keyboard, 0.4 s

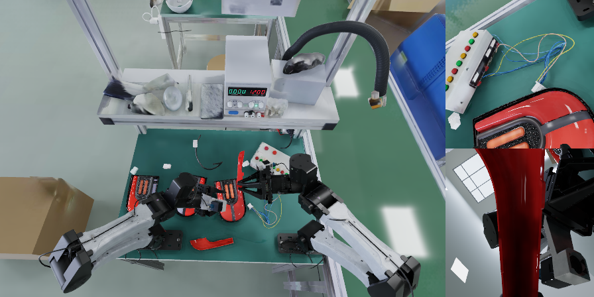R 64 693 271, -98 21 4, 16 85 -51, 18. L 3 836 271, 86 49 15, -12 47 -87, 55. Camera 971, 1 86 50, 100 -1 0

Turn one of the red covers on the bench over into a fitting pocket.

R> x6 L> a7 r33 w17 i8 e3 l11 x1
